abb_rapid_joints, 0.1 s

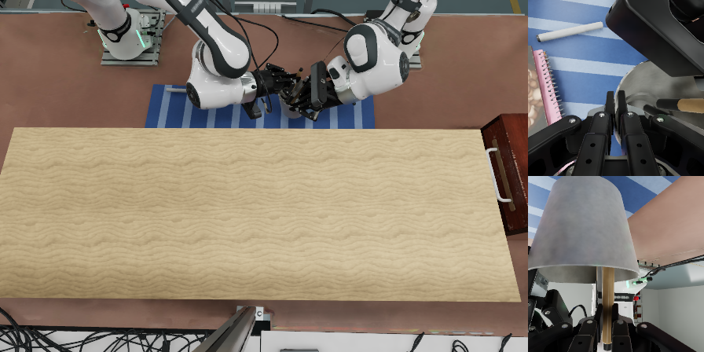R joints 37 27 16 -114 86 128 43, 264 115 192, -45 79 -41, -87 -50 -1, 12. L joints -20 7 -19 -142 -83 145 120, 343 113 147, -10 -71 -69, -99 0 14, 7. Camera 880 27 1034, -32 -1 -95, -1 100 -1
T_ROB_R: MoveAbsJ [37.4,27.3,16.3,-114.1,86.2,128.3,42.7], vmax, fine, tool0;
T_ROB_R: g_MoveTo 12.5;
T_ROB_L: MoveAbsJ [-20.3,7.0,-19.1,-142.0,-83.1,145.0,120.1], vmax, fine, tool0;
T_ROB_L: g_MoveTo 6.6;

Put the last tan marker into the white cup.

T_ROB_R: MoveAbsJ [37.5,29.5,16.2,-112.3,86.1,128.5,43.2], vmax, fine, tool0;
T_ROB_R: g_MoveTo 0.0;
T_ROB_L: MoveAbsJ [-20.2,7.0,-19.2,-142.0,-83.0,144.9,120.1], vmax, fine, tool0;
T_ROB_L: g_MoveTo 0.2;
